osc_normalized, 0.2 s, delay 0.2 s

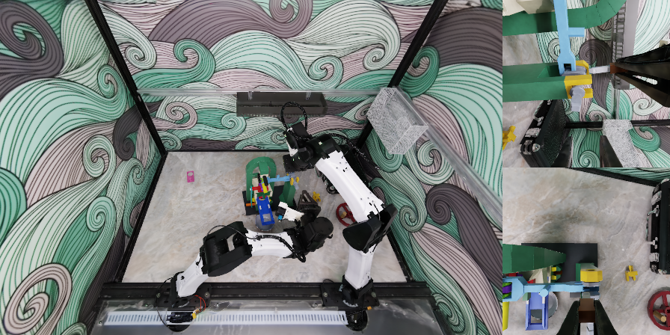R 396 -107 275, 49 4 -87, 18 -98 5, 13. L 297 -145 218, 100 1 -2, 2 -8 100, 25. Camera -126 57 887, 64 0 -76, 0 -100 0

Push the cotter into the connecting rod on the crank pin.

[0.000, 0.000, 0.002, 0.000, 0.000, 0.000, 1.00, 0.021, -0.004, 0.000, -0.021, -0.006, 0.021, 0.44]
